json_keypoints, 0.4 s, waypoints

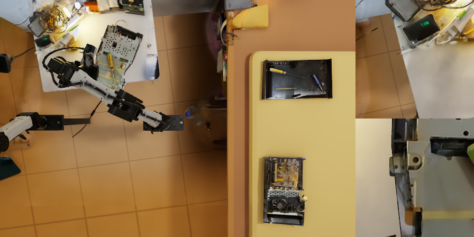R 257 -3 152, 41 -15 -90, -32 -95 2, 7. L 269 310 270, 48 -4 -88, -9 -100 0, 31. Camera 24 -369 1300, 0 -1 -100, 0 -100 1
{"right": {"points": [208.0, 15.6, 259.7, 261.6, 10.2, 151.6, 252.9, -15.8, 152.1]}, "left": {"points": [211.1, 314.4, 375.6, 266.6, 284.6, 270.4, 270.9, 335.2, 270.6]}}

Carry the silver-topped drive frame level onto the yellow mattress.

{"right": {"points": [211.8, 13.3, 261.6, 274.4, -3.2, 160.1, 267.9, -22.1, 161.1]}, "left": {"points": [211.2, 314.4, 375.6, 266.8, 284.2, 270.4, 271.2, 335.7, 270.7]}}
